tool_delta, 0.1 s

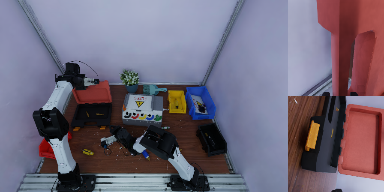R -224 811 420, -69 22 69, -16 -97 16, 0. L -411 664 677, -4 74 67, 4 67 -74, 22. Camera 877, -1 77 64, 100 1 0

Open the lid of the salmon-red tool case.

R500500500500500500500 L500499500500500500512
